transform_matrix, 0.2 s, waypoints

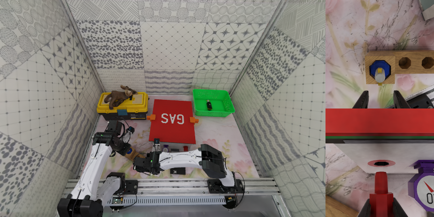R 165 97 78, 65 -4 -76, -7 -100 0, 25. L 175 278 142, 23 -13 -96, -51 -86 -1, 34. Camera -132 80 886, 63 -2 -77, -1 -100 2
right matrix: 0.758 -0.065 0.649 0.165 -0.049 -0.998 -0.044 0.097 0.651 0.001 -0.759 0.078; gripper: 0.025
left matrix: 0.829 -0.509 0.231 0.175 -0.492 -0.861 -0.131 0.278 0.266 -0.005 -0.964 0.142; gripper: 0.034

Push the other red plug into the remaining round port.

right matrix: 0.764 -0.058 0.643 0.171 -0.044 -0.998 -0.038 0.099 0.644 0.001 -0.765 0.080; gripper: 0.000
left matrix: 0.830 -0.509 0.226 0.174 -0.490 -0.860 -0.140 0.278 0.266 0.005 -0.964 0.142
